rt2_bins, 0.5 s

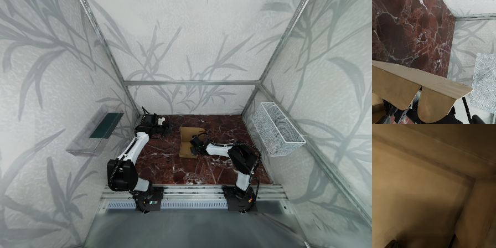R 319 -37 17, 46 14 -88, 32 -95 2, 66. L 367 142 246, 41 -77 -48, 16 -46 87, 70. Camera -116 47 878, 64 0 -77, 0 -100 -1

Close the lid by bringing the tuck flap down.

0 128 128 128 128 128 128 70 126 120 138 130 184 176 58
